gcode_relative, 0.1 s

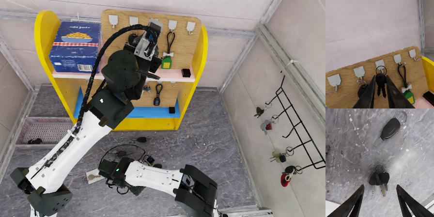R 193 -12 37, 16 -21 -96, -75 -67 2, 67. L 459 -41 566, 93 -28 24, -22 -94 -26, 21. Camera 1 2 861, 57 -16 -81, -9 -99 14

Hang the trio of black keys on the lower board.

T1 G91 G1 X-0.3 Y-0.2 Z-2.8 A0.0 B0.0 C0.0 S68.4
T2 G91 G1 X0.0 Y0.0 Z0.0 A0.0 B0.0 C0.0 S16.7
